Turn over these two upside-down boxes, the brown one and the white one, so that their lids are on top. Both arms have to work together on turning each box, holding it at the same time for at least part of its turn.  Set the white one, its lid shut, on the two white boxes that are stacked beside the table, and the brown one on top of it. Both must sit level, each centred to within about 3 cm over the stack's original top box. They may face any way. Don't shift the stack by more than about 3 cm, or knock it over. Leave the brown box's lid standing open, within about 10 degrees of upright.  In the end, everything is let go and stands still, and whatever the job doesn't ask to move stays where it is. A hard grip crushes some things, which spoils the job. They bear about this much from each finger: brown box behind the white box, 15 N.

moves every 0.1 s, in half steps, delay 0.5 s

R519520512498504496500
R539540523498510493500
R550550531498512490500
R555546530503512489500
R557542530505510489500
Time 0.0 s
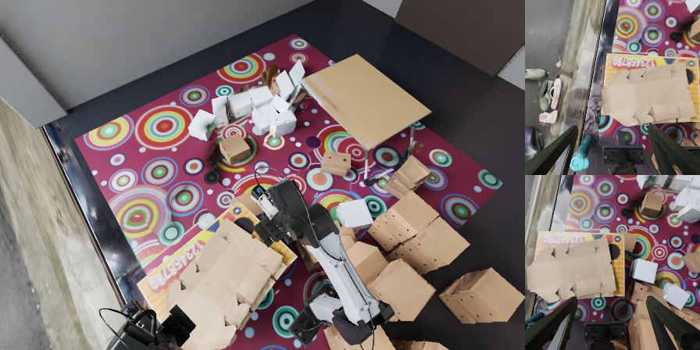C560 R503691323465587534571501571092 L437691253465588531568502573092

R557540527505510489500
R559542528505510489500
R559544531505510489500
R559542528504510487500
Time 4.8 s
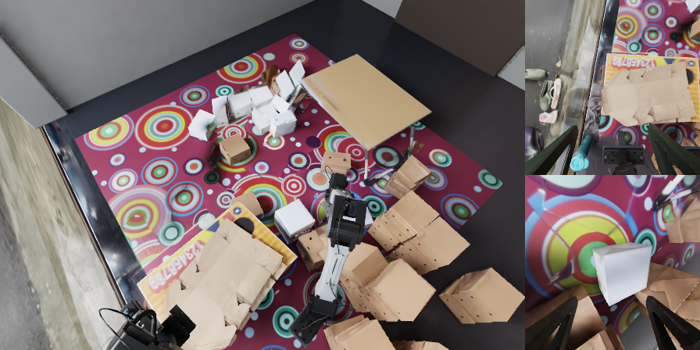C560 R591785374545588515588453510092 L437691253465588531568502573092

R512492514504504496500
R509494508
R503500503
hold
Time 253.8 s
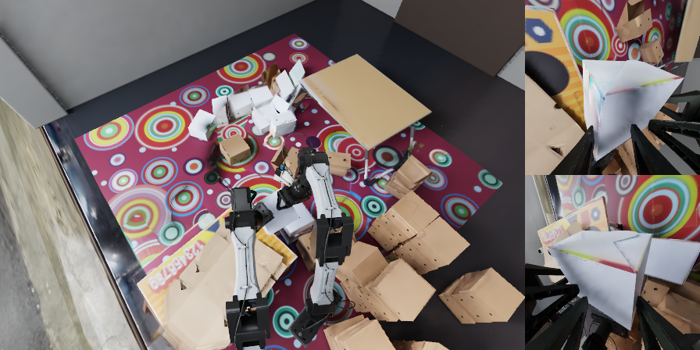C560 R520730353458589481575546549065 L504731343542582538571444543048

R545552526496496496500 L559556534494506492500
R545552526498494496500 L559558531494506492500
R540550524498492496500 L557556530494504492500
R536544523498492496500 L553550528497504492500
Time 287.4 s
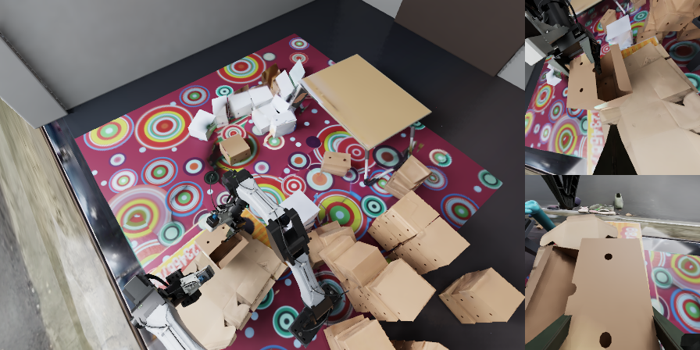C560 R460736327448564444428502569067 L451725294542566563554537425000

L552560541491498492500
L549562541490496490500
L548564540488494489500
L548556510488494489500
L550546479488494489500
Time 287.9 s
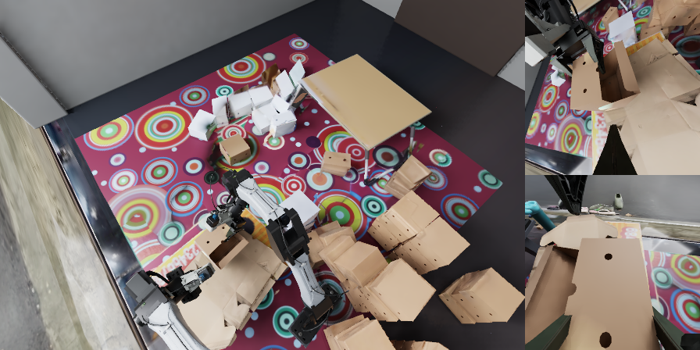C560 R460736327448564444428502569067 L451727298540565565552542426000

L553540456490494493500
L554532452494496497500
L552540453
L550548456
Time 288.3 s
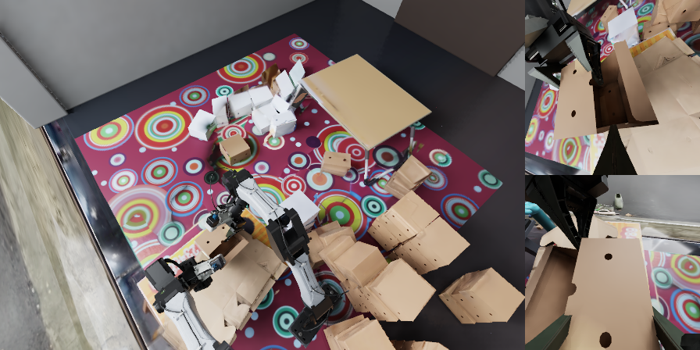C560 R460736327448564444428502569067 L457734306540564565552543426000

L544554462
L536552468
L529540475
L524534481
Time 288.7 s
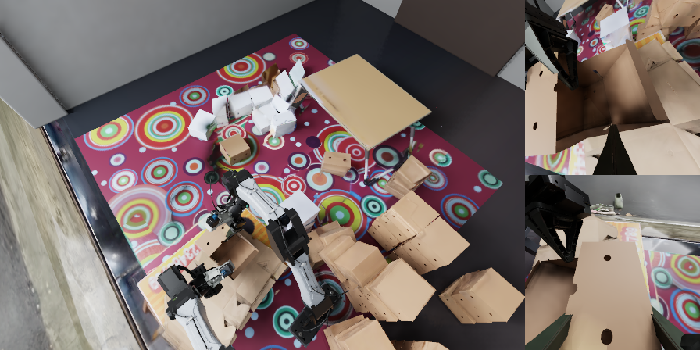C560 R460736327448564444428501569067 L465741301542565564555538425000

L521528487
L519526488
L521528487
L521528487
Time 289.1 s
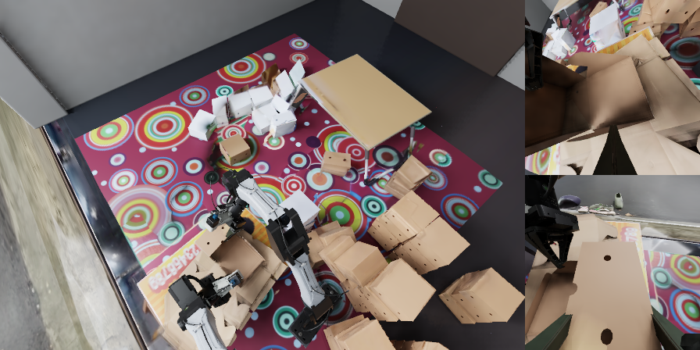C560 R460736327448565444428501569067 L470749295542565563555537425000

L519530485494500497500
L519532485493500499500
L521538484491500497500
R497498497 L521540484491500497500
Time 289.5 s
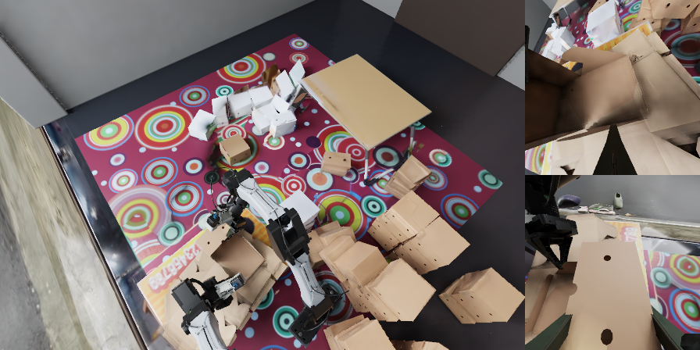C560 R460736328448565444428501569067 L471752294541565565555539426000

R498500496 L521538484489500497500
R498500496 L519536482487500496500
R498500496 L518532484489500497500
R498500496 L517532485489500497500
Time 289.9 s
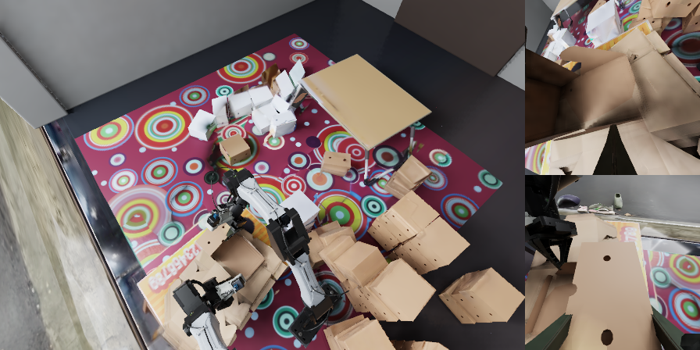C560 R460736328447565445428501569067 L471753294541564566555541427000

R498500496 L517532485489500497500
R498500496 L517532485489500497500
L515526487490500496500
L508506497
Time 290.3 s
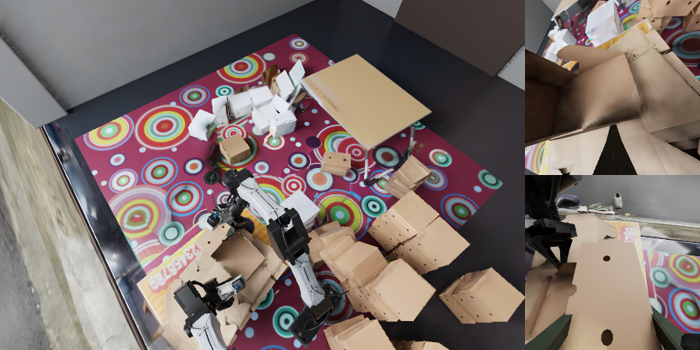C560 R460736328447565445428500569067 L472754294540563566554542427000

L507498501
L507498501
L506498500
L506496500
L504496501
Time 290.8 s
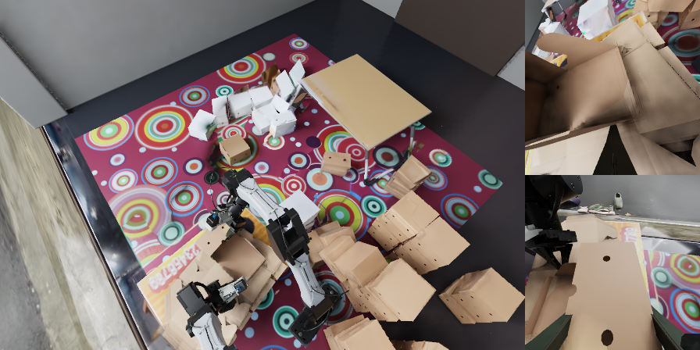C560 R460736328448565444428502569067 L473758292541566563555537425000

L504496501
L504496501
L504496501
L501496501
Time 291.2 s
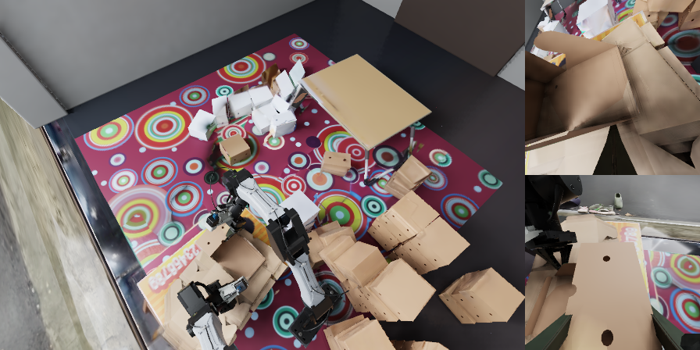C560 R460736328448565444428502569067 L474758292541567562555536425000

L501496501
L501496501
L501496501
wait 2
R500500500500500500525
R500500500500500500525
R501500501500500500512 L496500499
L493502499
L493504499
L493502499
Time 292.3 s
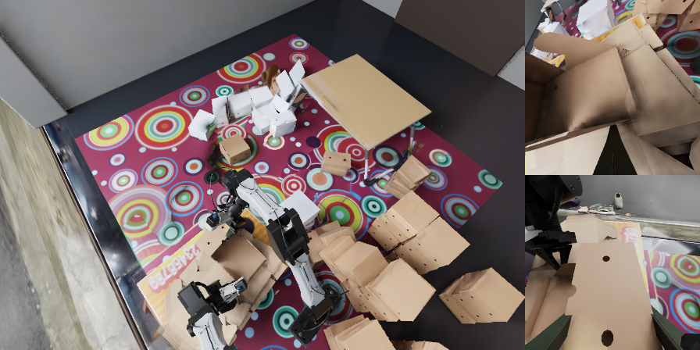C560 R460736328448565444428501569073 L474758292542566563555536425000

L493502499
L493502499
L494502500
L496502499
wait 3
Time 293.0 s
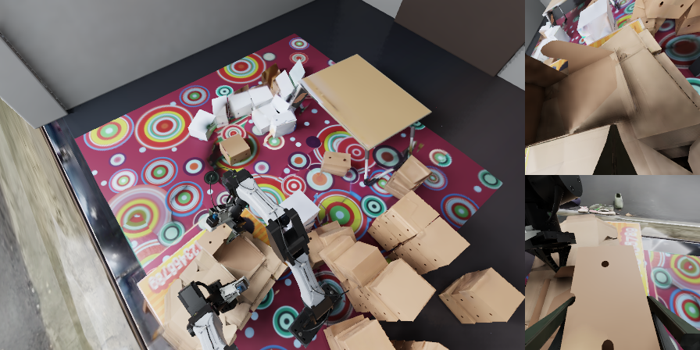C560 R460736327448565444428501569091 L475757292543565563555536425000

L497486494
L491474489
R506488508 L485462486
R512476514 L477454492506500505500
